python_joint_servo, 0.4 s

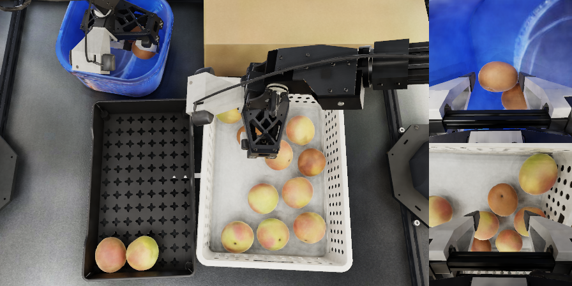R joints -12 10 18 -1 61 -10, 79 -88 86, 1 2 -100, 100 -3 0, 60. L joints 44 17 22 -13 38 157, 271 131 38, 5 -28 -96, 25 93 -26, 60. Camera -127 -1 691, 28 -3 -96, -1 -100 2
right.servo_j([-0.212, 0.176, 0.322, -0.012, 1.060, -0.174])
right.gripper.move(0.060)
left.servo_j([0.773, 0.289, 0.389, -0.225, 0.666, 2.742])
left.gripper.move(0.060)

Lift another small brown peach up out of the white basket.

right.servo_j([-0.218, 0.184, 0.333, -0.010, 1.062, -0.176])
left.servo_j([0.763, 0.299, 0.383, -0.220, 0.688, 2.747])
left.gripper.move(0.061)
